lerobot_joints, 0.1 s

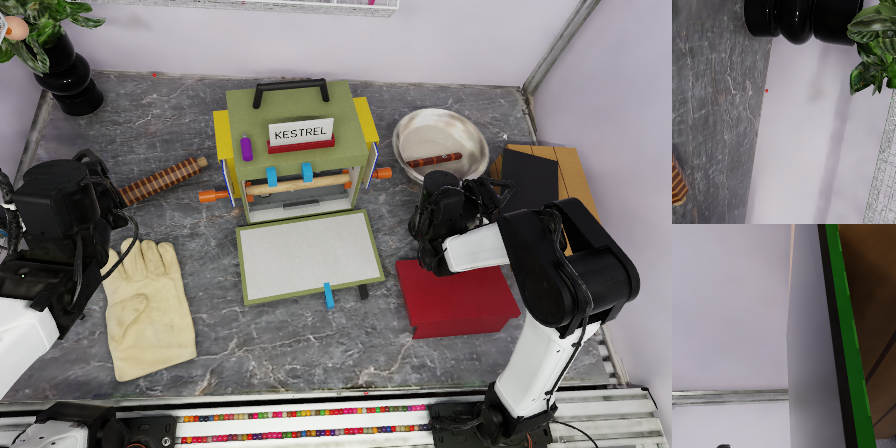R joints 15 115 42 56 80 108, 388 -371 107, 41 -91 -5, -1 5 -100, 41. L joints -9 64 37 2 -24 -102, 365 317 203, 88 28 -38, 36 14 92, 41. Camera 12 22 734, 44 -10 -89, -5 -99 9
{"right_j1.pos": 15.0, "right_j2.pos": 114.9, "right_j3.pos": 41.7, "right_j4.pos": 56.3, "right_j5.pos": 80.0, "right_j6.pos": 108.1, "right_grip.pos": 45, "left_j1.pos": -8.5, "left_j2.pos": 63.6, "left_j3.pos": 37.3, "left_j4.pos": 2.4, "left_j5.pos": -23.7, "left_j6.pos": -101.7, "left_grip.pos": 45}

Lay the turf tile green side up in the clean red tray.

{"right_j1.pos": 14.5, "right_j2.pos": 116.2, "right_j3.pos": 41.7, "right_j4.pos": 56.5, "right_j5.pos": 80.5, "right_j6.pos": 108.0, "right_grip.pos": 44, "left_j1.pos": -8.5, "left_j2.pos": 63.6, "left_j3.pos": 37.3, "left_j4.pos": 2.4, "left_j5.pos": -23.7, "left_j6.pos": -101.7, "left_grip.pos": 44}
